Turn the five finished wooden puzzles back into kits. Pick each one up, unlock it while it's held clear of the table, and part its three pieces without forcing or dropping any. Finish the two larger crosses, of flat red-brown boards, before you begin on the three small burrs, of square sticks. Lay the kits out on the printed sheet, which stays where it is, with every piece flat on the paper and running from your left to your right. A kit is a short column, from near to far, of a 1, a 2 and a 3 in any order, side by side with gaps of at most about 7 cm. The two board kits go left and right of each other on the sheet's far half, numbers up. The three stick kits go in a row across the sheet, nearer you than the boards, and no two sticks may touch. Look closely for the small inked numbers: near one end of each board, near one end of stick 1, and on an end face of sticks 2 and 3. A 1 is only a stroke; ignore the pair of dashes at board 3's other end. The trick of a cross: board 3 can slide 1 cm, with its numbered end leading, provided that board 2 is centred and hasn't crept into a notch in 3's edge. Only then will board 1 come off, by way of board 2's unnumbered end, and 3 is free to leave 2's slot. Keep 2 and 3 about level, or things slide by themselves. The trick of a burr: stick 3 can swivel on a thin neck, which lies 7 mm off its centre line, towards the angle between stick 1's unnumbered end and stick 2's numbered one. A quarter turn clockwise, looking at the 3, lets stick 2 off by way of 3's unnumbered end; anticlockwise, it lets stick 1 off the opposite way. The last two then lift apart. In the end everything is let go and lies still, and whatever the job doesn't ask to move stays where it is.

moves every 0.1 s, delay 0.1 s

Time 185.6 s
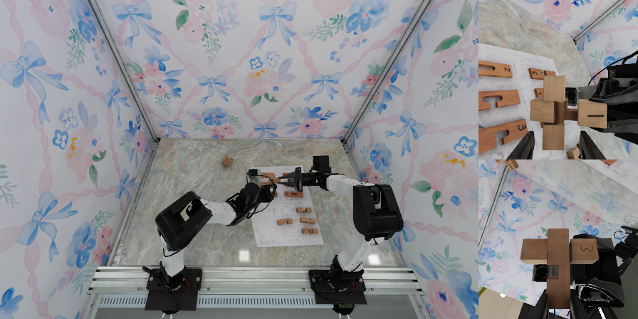C551 R546686365402517509501548412018 L544695363569532565564431465041

L504504504
L503504502
L502504502
L502504502
L502504502
L502503502
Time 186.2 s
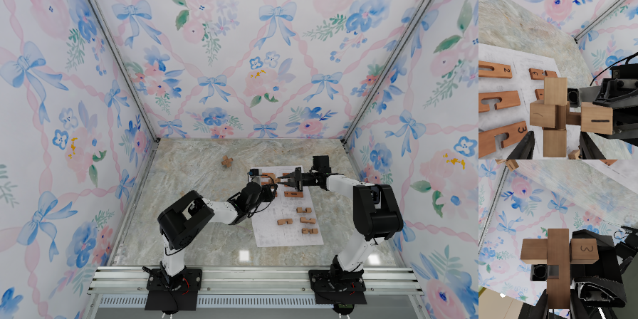C551 R546686365402517509501548412018 L545695363569532565564432465041

L502502501
hold
hold
hold
L500500500500500500476
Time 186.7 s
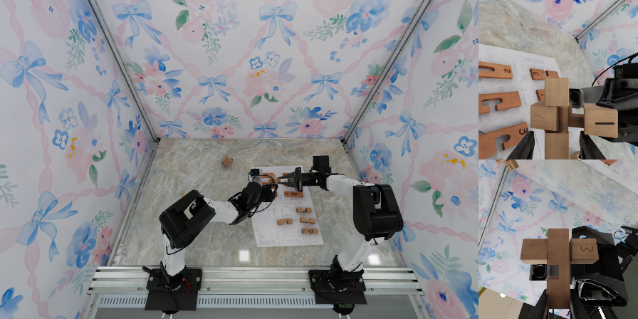C551 R546686365402517509501548412018 L545696364569532565565433464041

L500500500500500500476
L500500500499500500487
hold
hold
hold
